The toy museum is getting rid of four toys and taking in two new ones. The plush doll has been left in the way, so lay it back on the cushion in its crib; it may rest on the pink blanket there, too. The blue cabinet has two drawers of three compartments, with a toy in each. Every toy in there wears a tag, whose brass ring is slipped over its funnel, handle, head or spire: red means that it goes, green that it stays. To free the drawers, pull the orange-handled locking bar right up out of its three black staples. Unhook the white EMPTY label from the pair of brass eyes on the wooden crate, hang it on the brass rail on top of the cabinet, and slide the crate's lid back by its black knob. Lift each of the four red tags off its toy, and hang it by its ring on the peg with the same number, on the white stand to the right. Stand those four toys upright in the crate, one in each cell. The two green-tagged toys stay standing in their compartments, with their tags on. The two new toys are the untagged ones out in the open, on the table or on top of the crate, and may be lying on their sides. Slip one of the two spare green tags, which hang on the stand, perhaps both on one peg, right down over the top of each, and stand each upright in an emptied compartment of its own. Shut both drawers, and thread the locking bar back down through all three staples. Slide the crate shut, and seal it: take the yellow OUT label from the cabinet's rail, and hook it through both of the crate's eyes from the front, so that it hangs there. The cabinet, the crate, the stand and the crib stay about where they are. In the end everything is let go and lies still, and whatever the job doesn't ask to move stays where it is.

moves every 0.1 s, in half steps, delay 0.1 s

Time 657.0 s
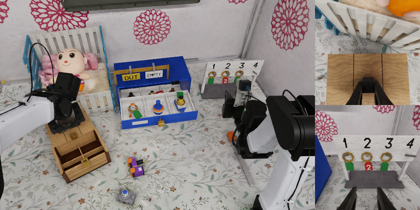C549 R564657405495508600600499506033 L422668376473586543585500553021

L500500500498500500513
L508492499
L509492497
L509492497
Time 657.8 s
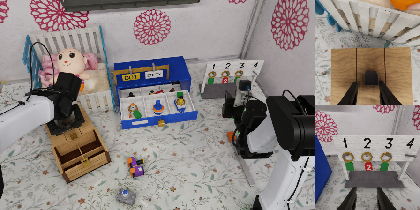C549 R564657405495508600600499506033 L425663372473587541585502552035

L531442430500504502500
L533472427493508503500
L540494422489512502500
L551500418488516500500
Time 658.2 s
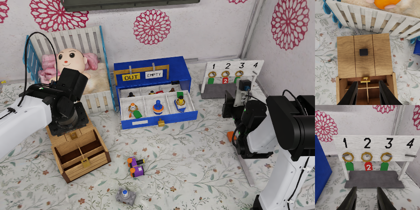C549 R564657405495508600600499506033 L433655363476587542589502546035

L540496432492514499500
L540496434489518496500
L545500429485522495500
L547504429480524497500
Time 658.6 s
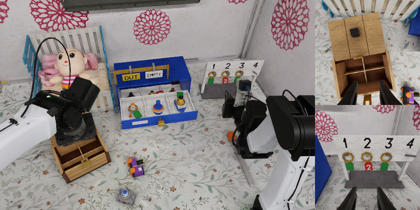C549 R564657405495508600600499505033 L440655355480589541593504538035

L558506427476528496500
L563506430471532493500
L553502442475526492500
L555502441473528491500
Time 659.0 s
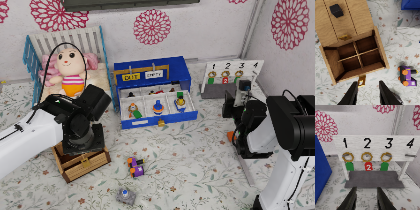C549 R564657405495508600600499505033 L450655345488594532598505521035

L559510433471530493500
L549514440472526495500
L552516436472530495500
L552518434472532495500
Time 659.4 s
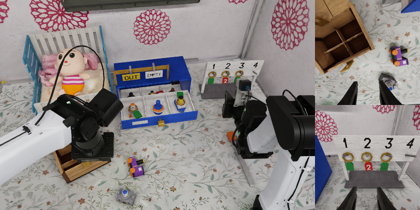C549 R564657405495508600600499505033 L458656338494597523600504508035

L542514445476526496500
L547518439476530498500
L550522436476532500500
L545520443480528498500
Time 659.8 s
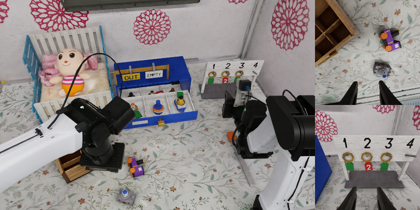C549 R564657405495508600600499505033 L466659329498599513600503491035

L545520443480528498500
L537518450482526499500
L535520453482524501500
L527516462486520501500
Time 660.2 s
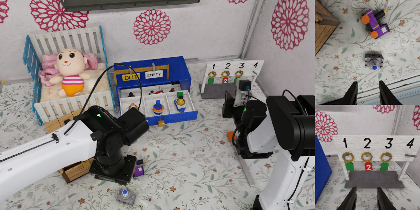C549 R564657405495508600600499505033 L473663322499600505597502476035

L515518472490512500500
L503520482492506499500
L498524487
L496530487
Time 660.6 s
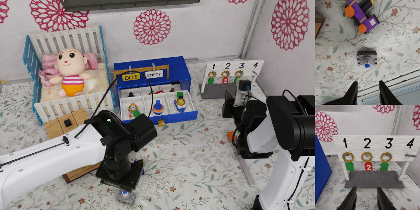C549 R564657405495508600600499505033 L476664320499600503596501471035

L494530487
L499528492496498499500
L505526497498498498500
L506524499
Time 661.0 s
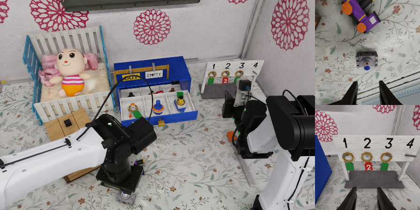C549 R564657405495508600600499505033 L476667320500600503596501470035

L503520496
L499516494
L496514489
L494512489
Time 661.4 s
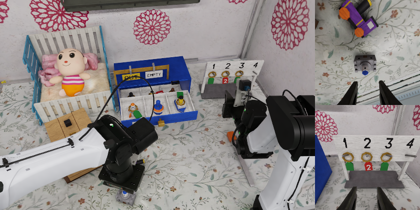C549 R564657405495508600600499505033 L477668321501600504596500470035

L494512487
L494512487
L496510489
L497506493
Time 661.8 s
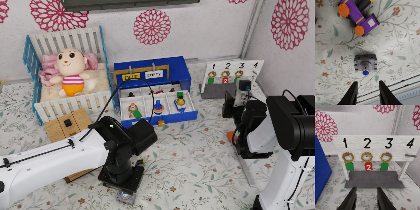C549 R564657405495508600600499505033 L476669320500600502596500471035

hold
hold
hold
hold
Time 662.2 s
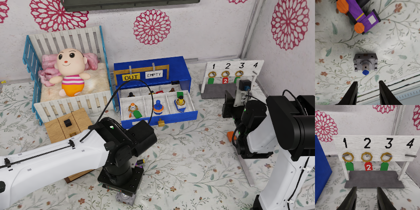C549 R564657405495508600600499505033 L476670320501600501596500471035

L497512506502496500500
L492522509502494498500
L492528513502492498500
L494524513504492499500
L500520514504494499500
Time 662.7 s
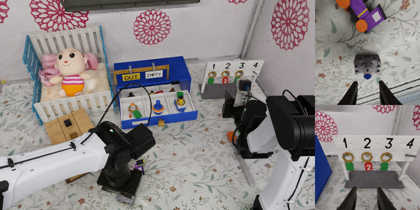C549 R564657405495508600600499505033 L475673319500600501596500473035

L500518512
L500514510
L498514510
L497514508
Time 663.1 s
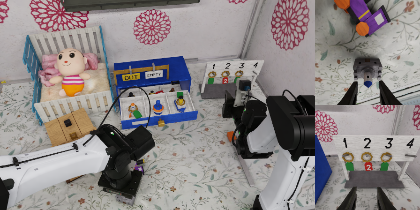C549 R564657405495508600600499505033 L475676320501600502597499475035

L495516505
L495512505
L497508508
L499504508
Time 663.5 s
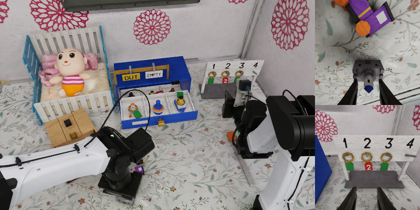C549 R564657405495508600600499505033 L475678320501600502597499475035

L497502508
L495502505
L495502505
L495502505
L495500505
L495500505
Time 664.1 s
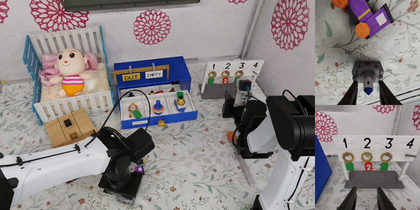C549 R564657405495508600600499505033 L475678320501600502597499475035

L497500504
hold
hold
hold
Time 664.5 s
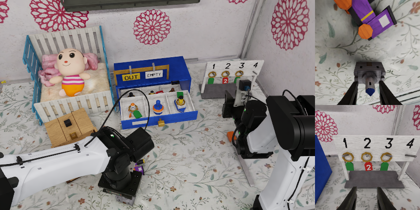C549 R564657405495508600600499505033 L475678321501600503597500475035

L500500500498500500464
L500500500498500500464
L500498500498500500485
L502498500500500500487
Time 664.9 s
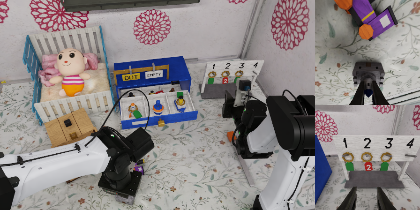C549 R564657405495508600600499505033 L475678321501600503597500475014

L502498500500500500487
L502498500500500500487
L508484501501500496490
L513470504501502492490
L506446499499500494490
L497426493497498493490
L481398507495490493490
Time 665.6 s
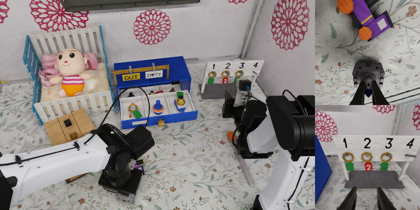C549 R564657405495508600600499505033 L475675321501600502597500476014

L466378522494484491490
L455374539491472492490
L448386542489464496490
L440406540489460502490
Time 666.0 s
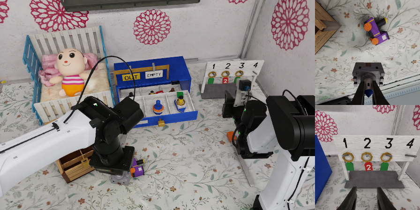C549 R564657405495508600600499505033 L471658330505600503599495488014

L438426542488456508490
L440448540490454510490
L444456541492454509490
L440474542496452509490
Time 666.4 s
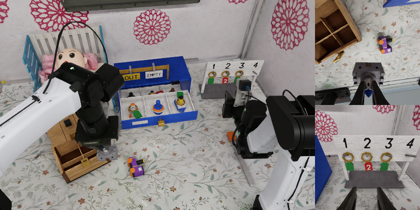C549 R564657405495508600600499505033 L461646341503600501599497515014

L439486548499452508490
L456496531499464506490
L461516528499472504490
L467528525502476502490
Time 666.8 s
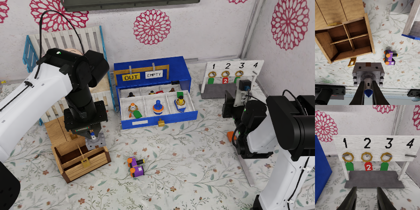C549 R564657405495508600600499505033 L453645348500600500594500535014

L466536529504478501490
L468540531504478501490
L479532529504484501490
L490528523506490501490
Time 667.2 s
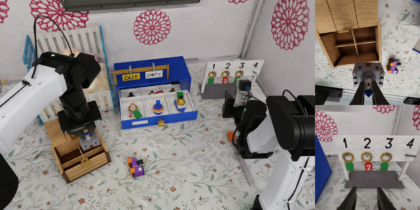C549 R564657405495508600600499505033 L448650351500600500590500544014

L498528512506494501490
L501526504
L501518504
L501512506
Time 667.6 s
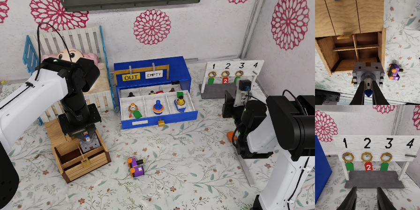C549 R564657405495508600600499505033 L447655353499600500589501546014

L501512504504500501490
L500512500
L500508500
L500506500
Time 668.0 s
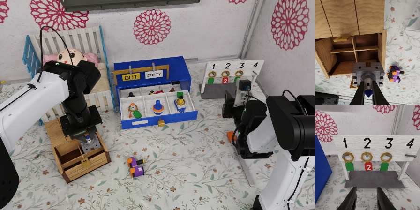C549 R564657405495508600600499505033 L447657353499600500589501546014

hold
hold
hold
hold
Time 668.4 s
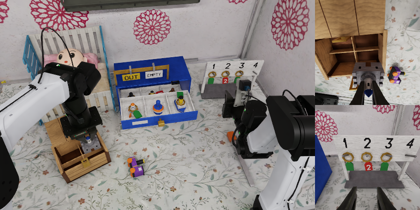C549 R564657405495508600600499505033 L447658353499600500589501546014

hold
L500496498
L502494498
L502492498
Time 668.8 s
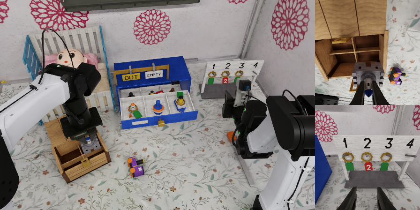C549 R564657405495508600600499505033 L446659353499600500588501547014

L502492500
L502492500
L502494500
hold
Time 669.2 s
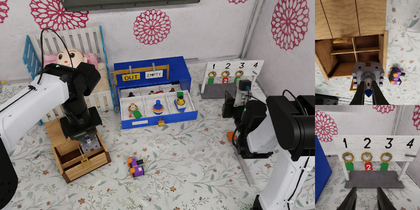C549 R564657405495508600600499505033 L446658353499600501588501547014

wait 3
L502498500500502498490
L502506500
L502512500498504498490
L502514500
L502518498
L502522498498506500490
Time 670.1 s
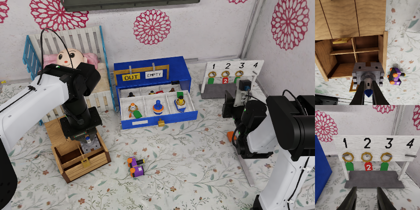C549 R564657405495508600600499505033 L446659353499600502588500547014

L502524498498506500490
L502522498498506500490
L502522500
L502522500
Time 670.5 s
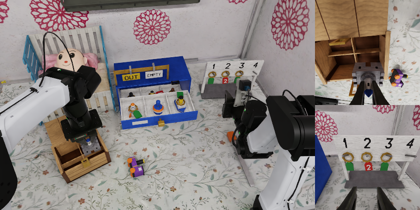C549 R564657405495508600600499505033 L446661353499600501589500546014

L502524500
L502524500496504499490
L500524500496504499490
L500526500496506499490
